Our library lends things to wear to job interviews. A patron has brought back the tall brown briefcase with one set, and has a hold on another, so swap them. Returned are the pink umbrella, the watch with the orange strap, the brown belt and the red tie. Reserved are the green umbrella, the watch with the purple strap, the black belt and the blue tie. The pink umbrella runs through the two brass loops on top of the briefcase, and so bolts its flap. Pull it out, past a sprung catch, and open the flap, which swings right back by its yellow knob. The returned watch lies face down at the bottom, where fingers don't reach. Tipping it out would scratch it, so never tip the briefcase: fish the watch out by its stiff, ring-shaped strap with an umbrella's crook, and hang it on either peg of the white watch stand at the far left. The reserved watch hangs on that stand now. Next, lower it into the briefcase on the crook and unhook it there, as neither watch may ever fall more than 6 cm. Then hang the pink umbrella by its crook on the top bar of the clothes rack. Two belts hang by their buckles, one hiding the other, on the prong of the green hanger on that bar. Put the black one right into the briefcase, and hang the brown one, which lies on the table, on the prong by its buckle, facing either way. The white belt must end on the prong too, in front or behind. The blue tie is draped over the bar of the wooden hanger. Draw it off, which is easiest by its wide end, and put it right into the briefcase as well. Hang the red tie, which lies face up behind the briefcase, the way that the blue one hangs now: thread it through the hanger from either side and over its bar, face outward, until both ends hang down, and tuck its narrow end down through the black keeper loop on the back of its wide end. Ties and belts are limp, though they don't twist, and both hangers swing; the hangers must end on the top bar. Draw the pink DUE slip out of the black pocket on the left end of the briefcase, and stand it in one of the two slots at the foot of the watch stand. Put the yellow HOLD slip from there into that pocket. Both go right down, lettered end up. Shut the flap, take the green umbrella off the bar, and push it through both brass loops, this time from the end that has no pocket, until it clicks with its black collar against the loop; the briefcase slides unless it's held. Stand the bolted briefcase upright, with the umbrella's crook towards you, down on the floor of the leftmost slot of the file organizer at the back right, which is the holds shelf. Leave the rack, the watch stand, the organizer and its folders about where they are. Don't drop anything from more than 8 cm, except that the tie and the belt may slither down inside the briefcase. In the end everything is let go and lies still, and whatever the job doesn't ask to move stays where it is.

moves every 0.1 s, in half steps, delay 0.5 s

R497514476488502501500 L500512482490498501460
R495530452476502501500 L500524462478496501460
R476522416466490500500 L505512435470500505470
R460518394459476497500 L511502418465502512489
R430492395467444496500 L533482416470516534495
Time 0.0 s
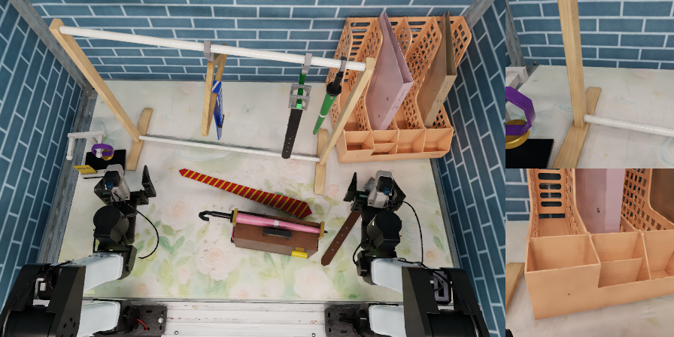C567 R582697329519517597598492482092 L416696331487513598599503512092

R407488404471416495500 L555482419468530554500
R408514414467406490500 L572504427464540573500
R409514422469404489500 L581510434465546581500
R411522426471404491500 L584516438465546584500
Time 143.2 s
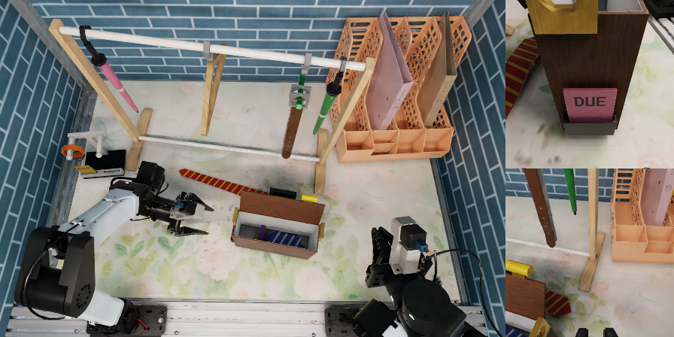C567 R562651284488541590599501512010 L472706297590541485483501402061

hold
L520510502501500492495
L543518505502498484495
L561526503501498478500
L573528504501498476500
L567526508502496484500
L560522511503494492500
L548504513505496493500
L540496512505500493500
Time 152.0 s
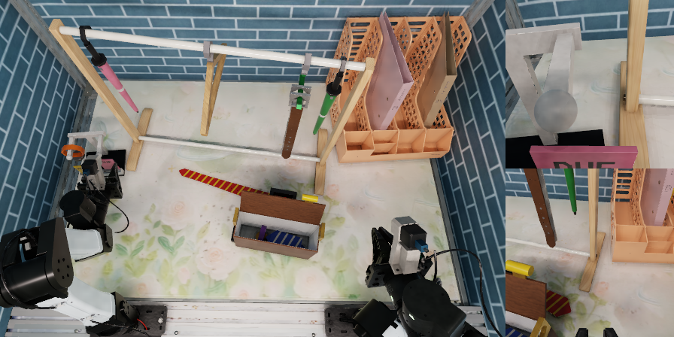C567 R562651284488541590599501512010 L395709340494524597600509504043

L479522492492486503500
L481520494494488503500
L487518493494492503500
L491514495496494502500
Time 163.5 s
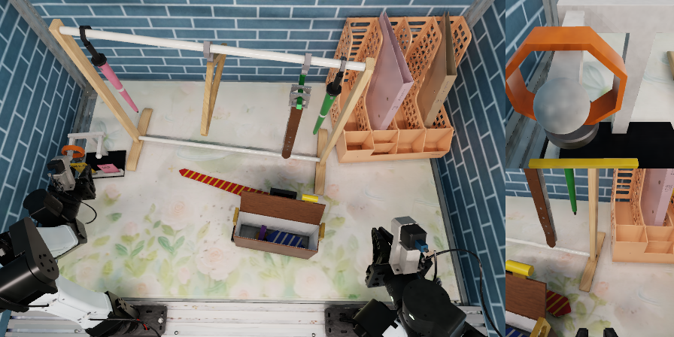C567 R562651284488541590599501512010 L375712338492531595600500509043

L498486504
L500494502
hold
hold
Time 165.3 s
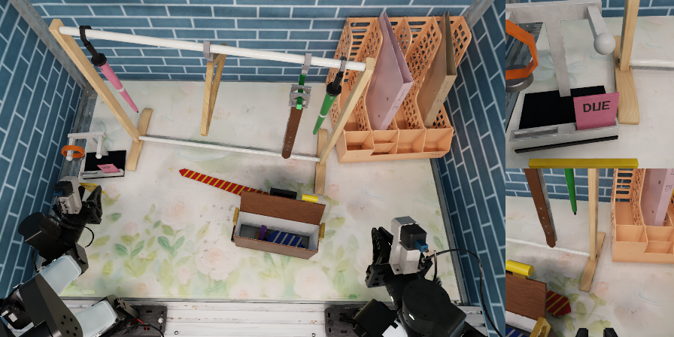C567 R562651284488541590599501512010 L393704320508535593600502491044

L645492445492568497500
L643504445493576495500
L630508455502580496500
L622504462514582496500
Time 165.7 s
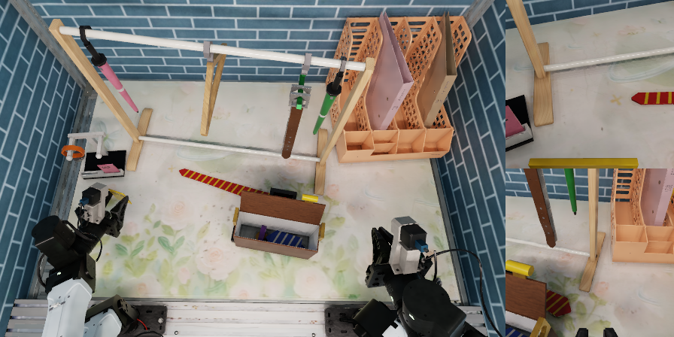C567 R562651284488541590599501512010 L416696312531538587594504465044

L611506465520582496500
L603504468525584493500
L596508473527584491500
L590512474531584490500
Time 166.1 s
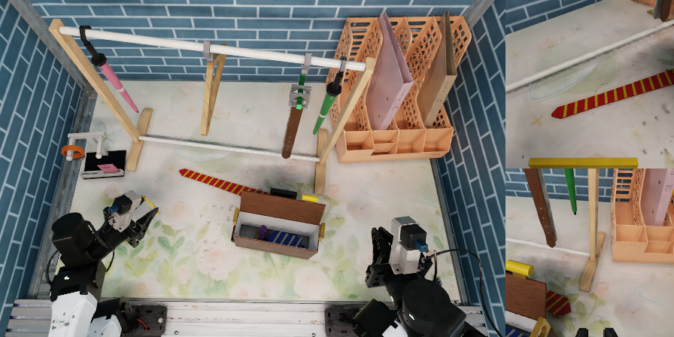C567 R562651284488541590599501512010 L439692304559538571576505435043

L585522466523582487500
L582526458514580484500
L580528463504570485500
L579528469499560488500
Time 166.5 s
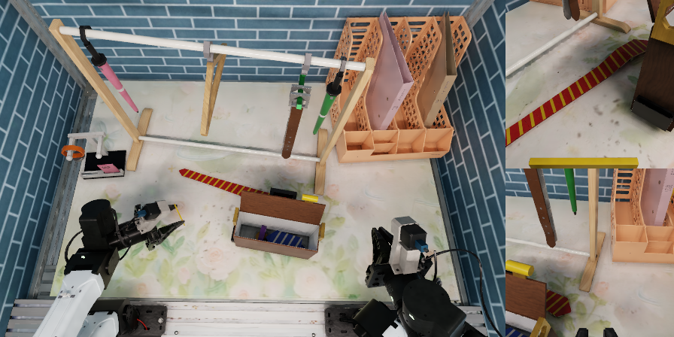C567 R562651284488541590599501512010 L457698299585536539540504408043

L572520480499540492500
L565516491501522494500
L556516481499512494500
L552518478496506496500
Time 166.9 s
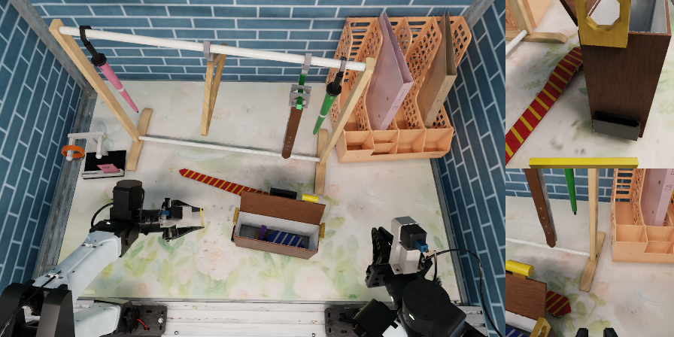C567 R562651284488541590599501512010 L469702298594534510507510401043

L534520478490502497500
L516516484488500499500
L503514492488500499500
L497518492488500501500
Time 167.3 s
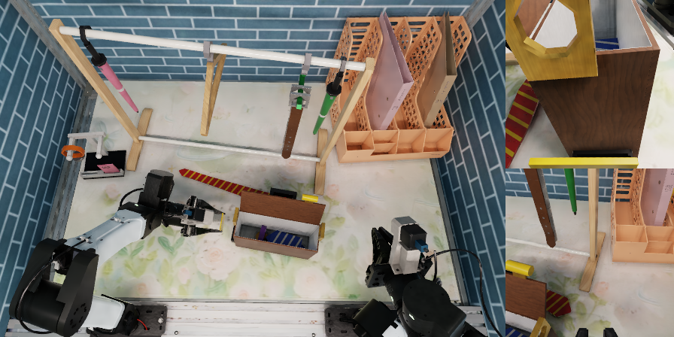C567 R562651284488541590599501512010 L482705297594532490485514402044

L497520490488500501500
L497520490488500501500
L497520488488500501500
L497520488488502501500
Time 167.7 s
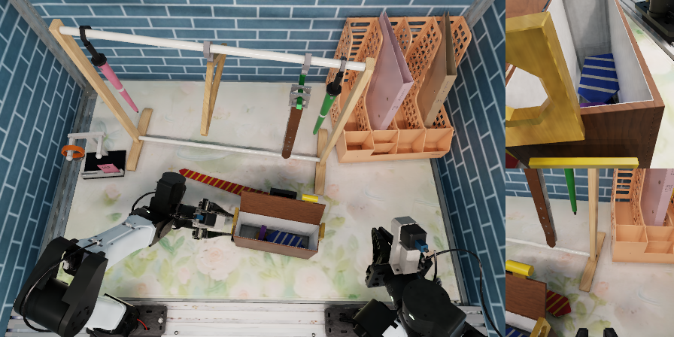C567 R562651284488541590599501512010 L488704294595530488482516403044

L496520486490502501500
L497514488492502501500
L497506490
L499500494
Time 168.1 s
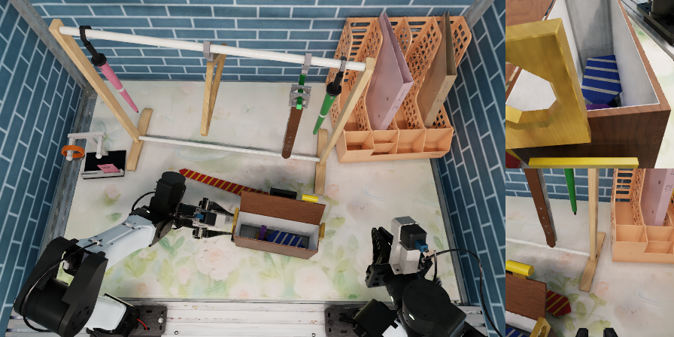C567 R562651284488541590599501512010 L488704295595530488483516403044

L500498496
L500498496
L500498496
hold
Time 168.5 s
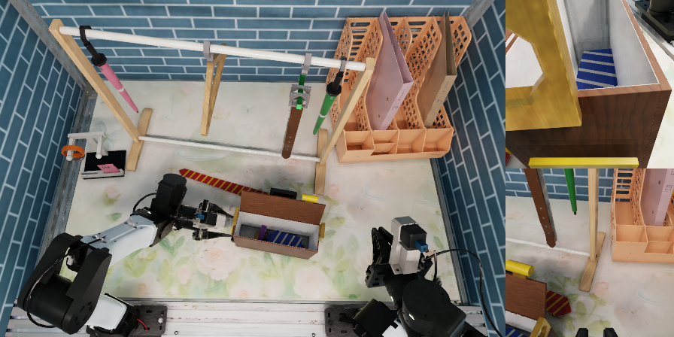C567 R562651284488541590599501512010 L488707294594531487483512402044

hold
hold
hold
hold
hold
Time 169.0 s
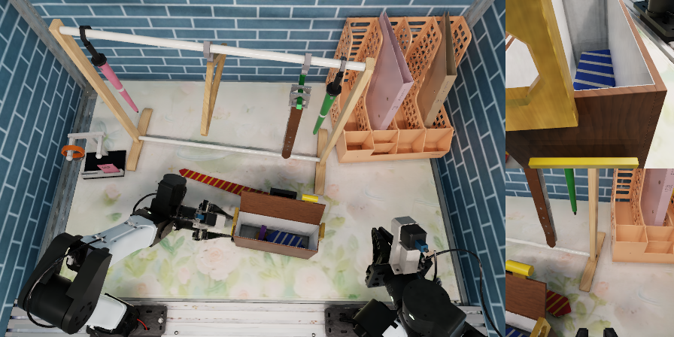C567 R562651284488541590599501512010 L488707294594530487483512402044

L497506506502498500500
L493512513502494500500
L499514510502496500500
L504512504
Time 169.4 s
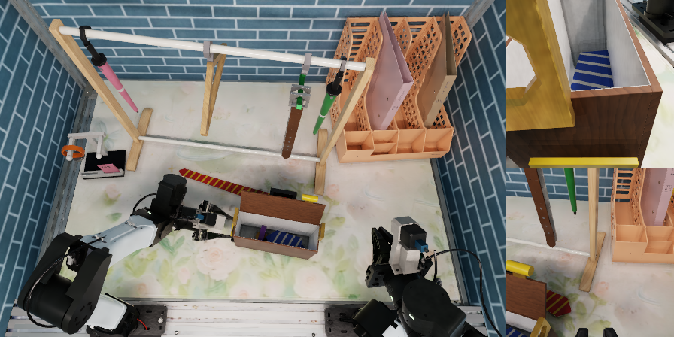C567 R562651284488541590599501512010 L488707293594530486482511402044

L504508504
L504508502
L502498502504498502500
L502490500508498501500
L502490496506498501500
L499492492506498501500
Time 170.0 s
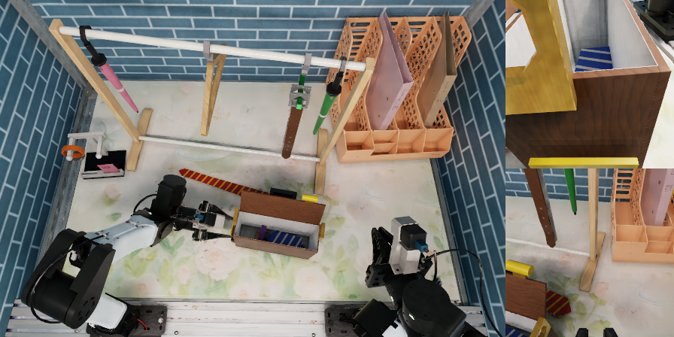C567 R562651284488541590599501512010 L487708294595529487483511402044

L500496498496500500500
L499500506488500499500
L499504506484500500500
L501506506484502500500
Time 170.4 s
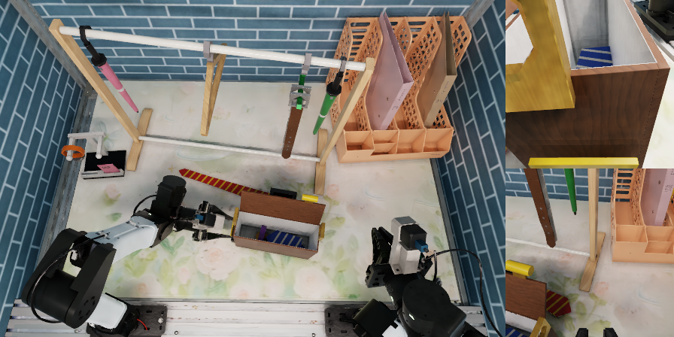C567 R562651284488541590599501512010 L487709293595529487483511402044

L501512506484500504500
L501520508485498506500
L501516506489498505500
L501512506493498505500
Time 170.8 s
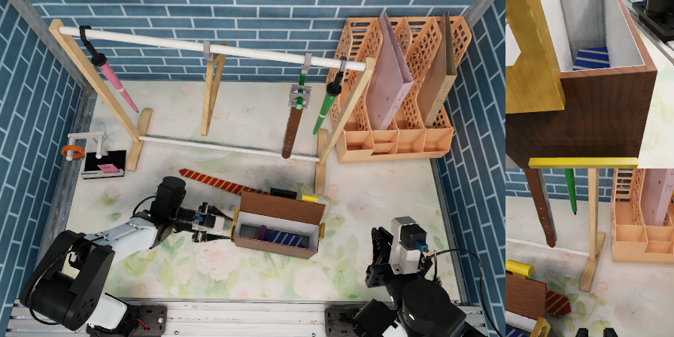C567 R562651284488541590599501512010 L487709293595529486483510402044

L498506504494498505500
L501504506496498504500
L501504506496498504500
L501504506
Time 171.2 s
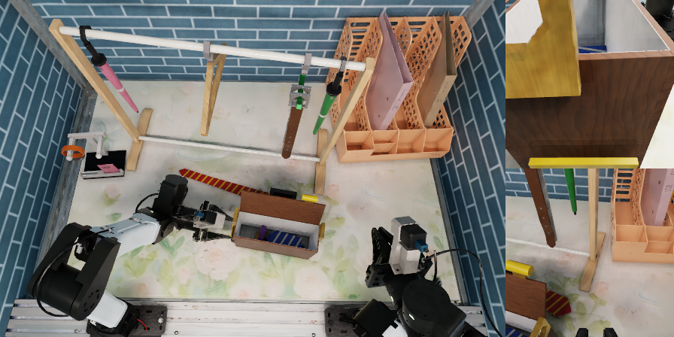C567 R562651284488541590599501512010 L487711293595528484482504402044

L498504504
L498504504
L498504504
L500502504
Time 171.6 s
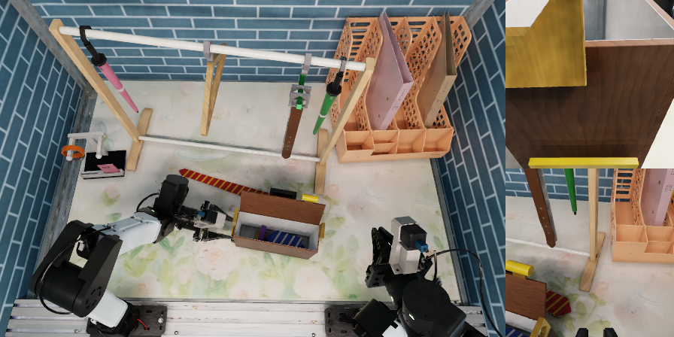C567 R562651284488541590599501512010 L488711294594528483482503402044

L498502504
L498502504
L500502504
L500502504
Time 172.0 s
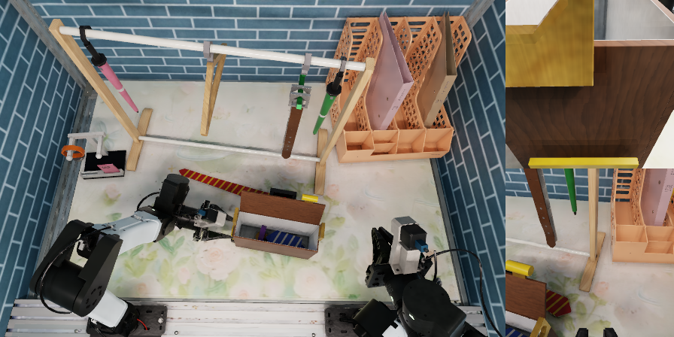C567 R562651284488541590599501512010 L488711294594529483482501402044

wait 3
R484510498486494498540 L498516502500496502490
R465518496471490495540 L498530502500494504490
R431514494451480492529 L498530500500496502490
R408510488436474489509 L498522498
R409512500433490494505 L498512496
R423520509433510496500 L498506496
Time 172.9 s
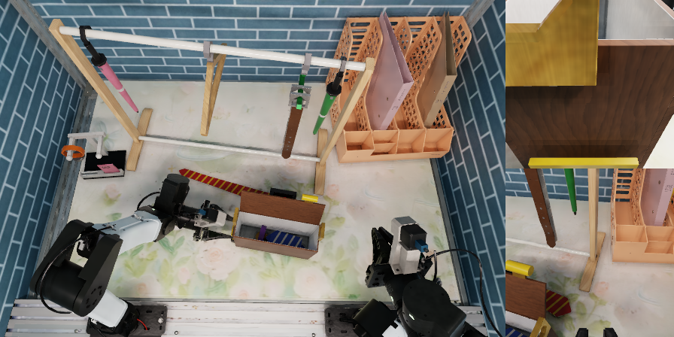C567 R562652284488541590599501513019 L488711294594529483482501402044

R444540522436538499500 L498506496500500500519
R458550535440560501500 L498506496500500500519
R470558540445566498500 L500504496500500498513
R475556541453564495500 L499498494
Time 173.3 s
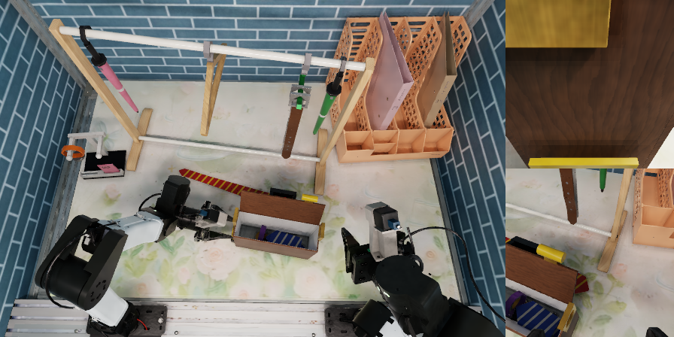C567 R547650287481564575597500524057 L488714294594530484483501401043

R487538530467550496500 L502494496
R494524521477536497500 L502492500
R510504501488520499500 L485480492500506500500
R519488492496510500500 L466468486499508506500
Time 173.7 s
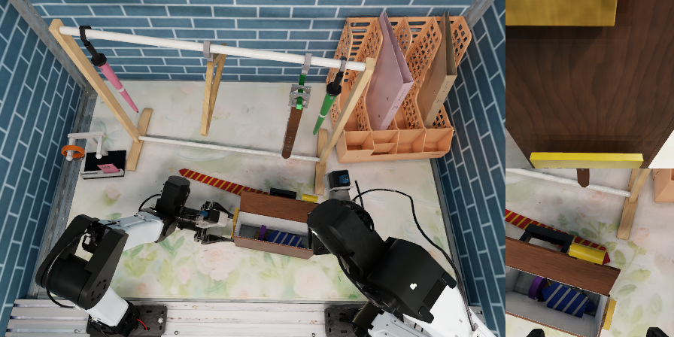C567 R536657295494583556600502508057 L487716294594532485484500401061

R521490488 L448450488499508510500
R519490488 L441432493502508514500
R517492490 L451420494501506510530
R517492490 L462418488497504508530
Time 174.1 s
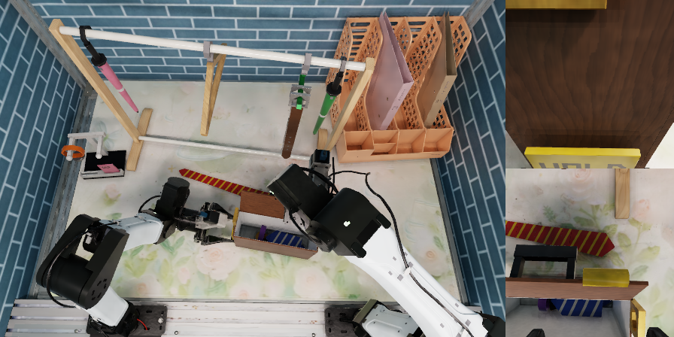C567 R531663302506590543599500485057 L487716294594532486485500401061

R517492490 L487408477496506500515
R517492490 L505396475495506494500
R515494490 L510424481498506496500
R509496493 L509452489500504498500
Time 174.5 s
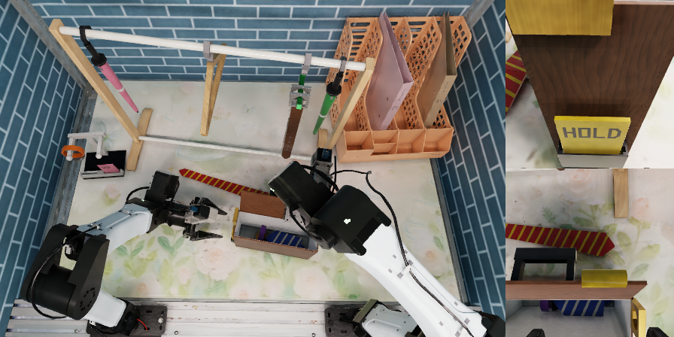C567 R532663302506590542599501483057 L480710297592537487485501401069

R506498495 L507476489
R502500500 L505482489
L505482489
L505482491
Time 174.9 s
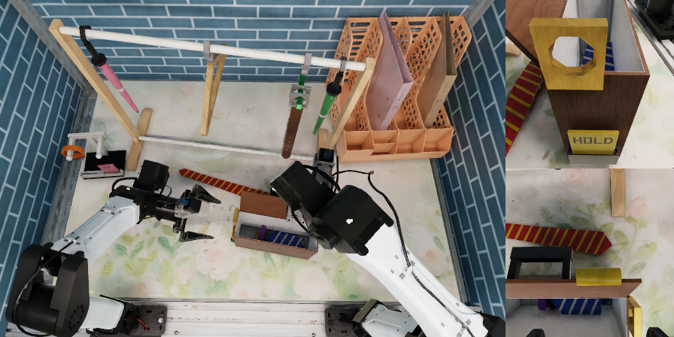C567 R533662301507591542598500483057 L477698297592538487485502401091

L505482491
L505482491
L505482493
L504482496
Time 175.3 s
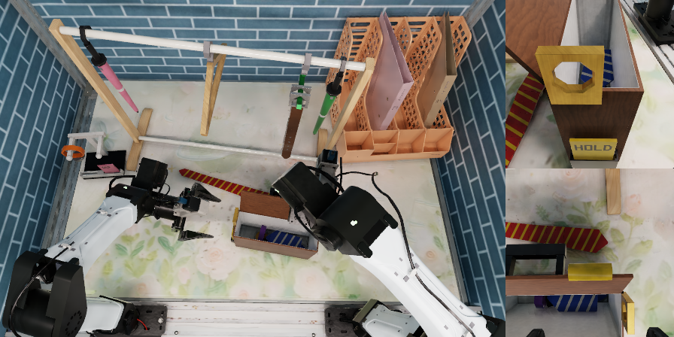C567 R534662300508591541598500482057 L477696297592538487485502401091

L502486498
L502492500
L502496500
hold
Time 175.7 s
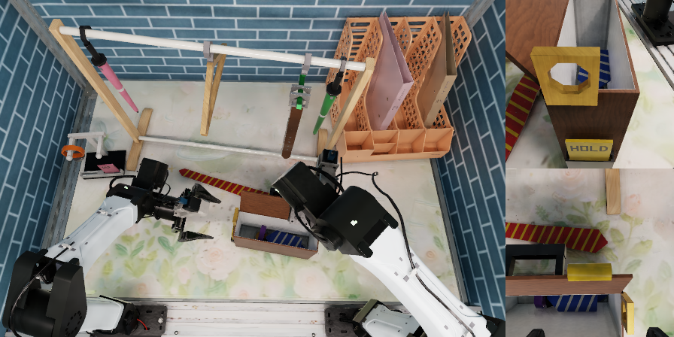C567 R534662300508591541598500482057 L477695296591538486484500401091

hold
R491514513502498502500
R485528524505496506500
R486546532505496506500
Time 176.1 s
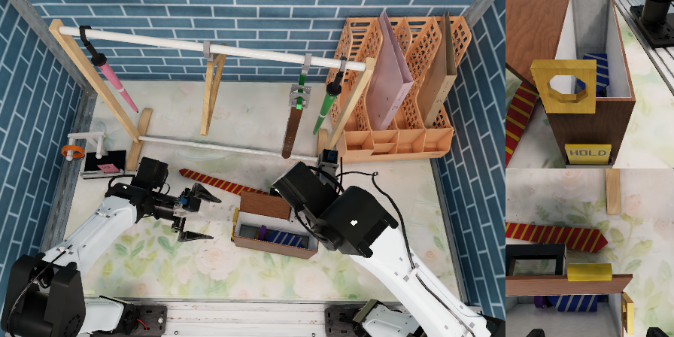C567 R534662300508591541598500482057 L477694296592538485484501401091

R490558535504496504500
R496558533504496502500
R499556528504496502500
R504540518502496500500
R507526509502498498500
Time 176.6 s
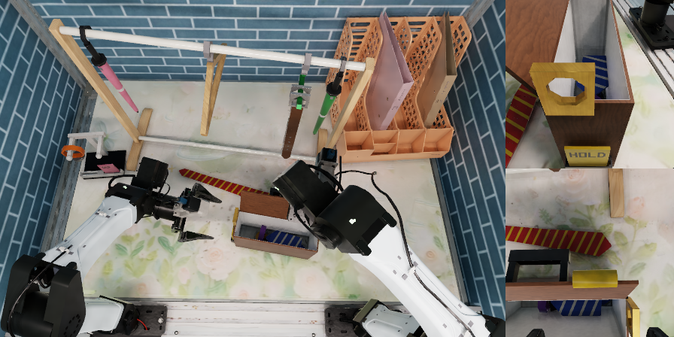C567 R533664302507591542598501481057 L478693296592537485484501401091

R505510506
R504508500
R506508499
R506508497
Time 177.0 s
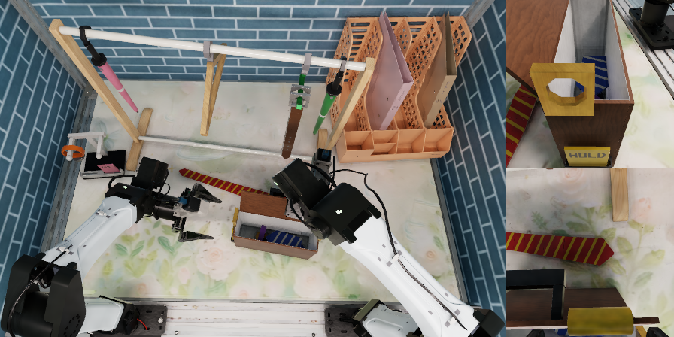C567 R534674306508591541598500481057 L478693296592537485484501401091

R506508497
R506506497
R504504498
hold
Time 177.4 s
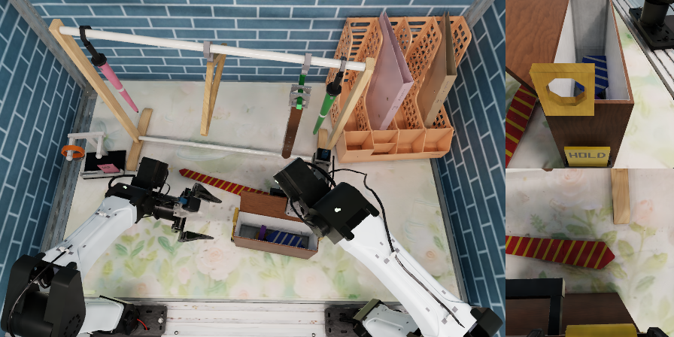C567 R534675307507591541598501480057 L478693296592537485484501401091

R502502500500498498460
R502500502500500498460
R502500502500500498462
R502500502500500498465
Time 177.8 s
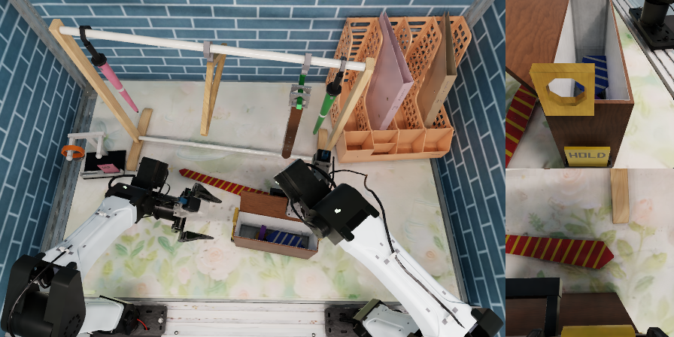C567 R534676307508591541598500481057 L478693296592537485484501401091

R500500502500500498465
R500500502500500498465
R504486485502502498490
R509470471502506496490
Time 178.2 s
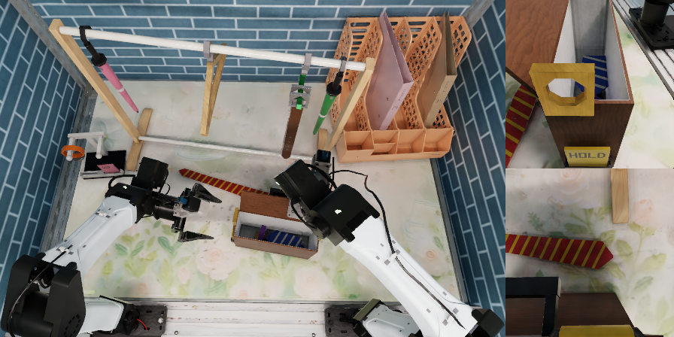C567 R534676307508591541598500482035 L478693296592537485484501401091

R507464457502508496490
R508462449504508496490
R510474449503508494490
R514484450503510494490
R513490452505510493490
R513492452507510495490
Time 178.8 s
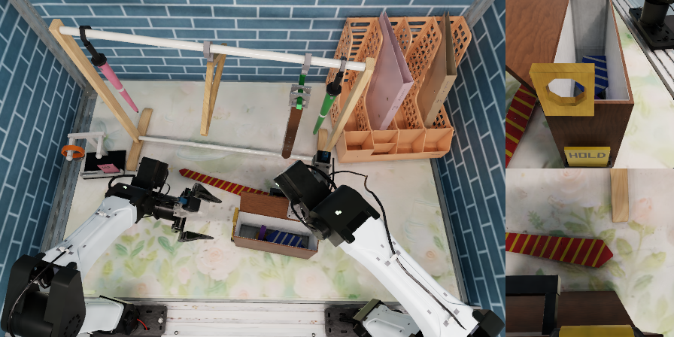C567 R534675305508591541598500482035 L478693296592537485484501401091

R510498450507508495490
R511502452508508497490
R505508455506506499490
R501512458506506499490
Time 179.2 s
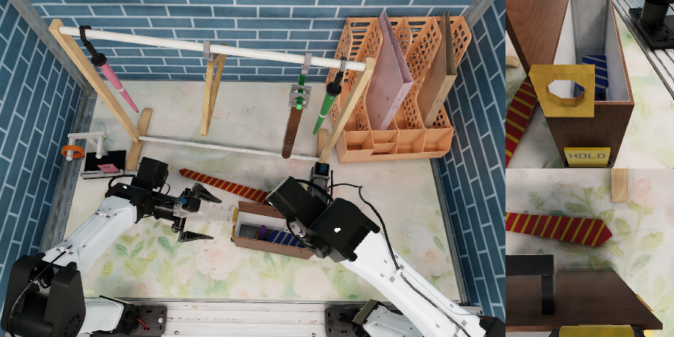C567 R533673297508592539598499481035 L478693296592537485484501401091

R496518462506504501490
R490524467506504503490
R490528469505502506490
R489532471503502506490
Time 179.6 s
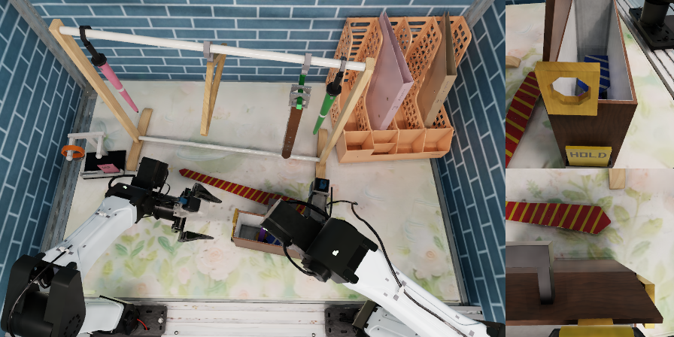C567 R532674289508590542598500480035 L478693296592537485484501401091

R487540477503502506490
R486544481503502506490
R486548485503502506490
R486546487505502506490
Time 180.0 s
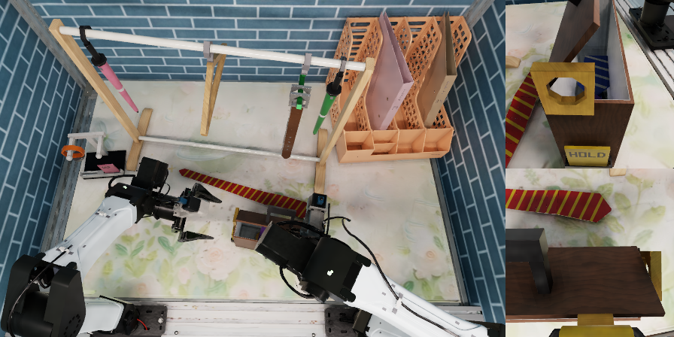C567 R531678284509590543598500480035 L478693296592537485484501401091

R493542491502502504490 L514496502501500490500
R499538494502502502490 L527490505503500477500
R500524498500502500490 L536490502501500474500
R500516496496500500490 L538492498497500472500
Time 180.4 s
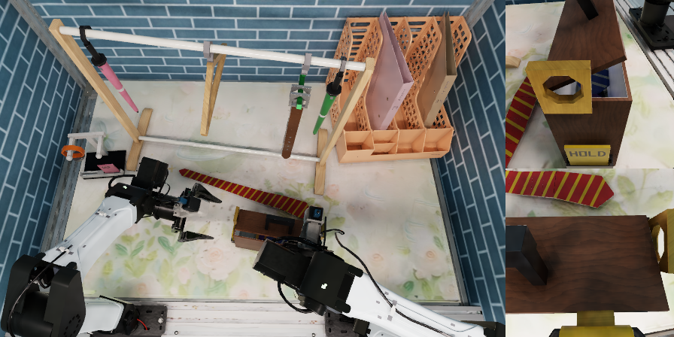C567 R530684280508590543598500481035 L478693296592537485484501401091

R500506496496500500523 L540498495495500476500
R499506494496500500523 L538506496492500481500
R498506496498500500521 L538514500495496491500
R501506494 L539522506496490498500
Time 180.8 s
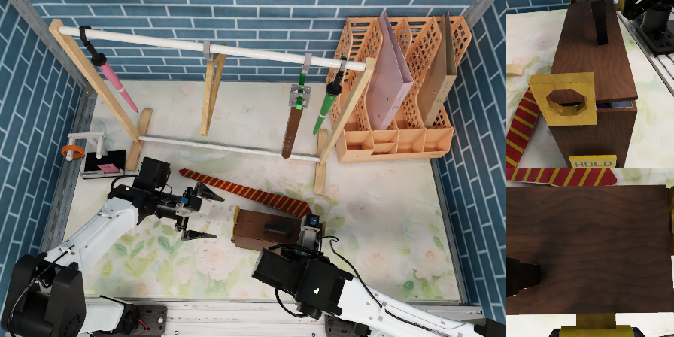C567 R530692278508590542598500481035 L480693296593533485483503401091

R503506494 L541522503498490502500
R503506494 L541524503500490504500
R514482482497502492500 L535512504500492502500
R525456473499506488500 L528500501500496502500
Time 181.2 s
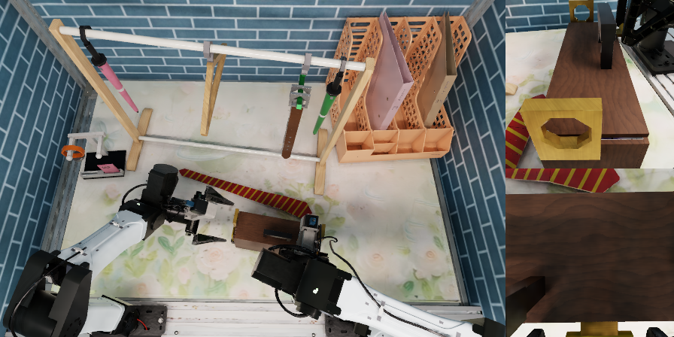C567 R529692278507590542598501482057 L486694294596523484483502402091

R519428472501504488500 L514500502
R507408477505502487500 L507504507502494502500
R512402515513496486481 L501504512502492502500
R520404548520490484481 L502504514504492502500
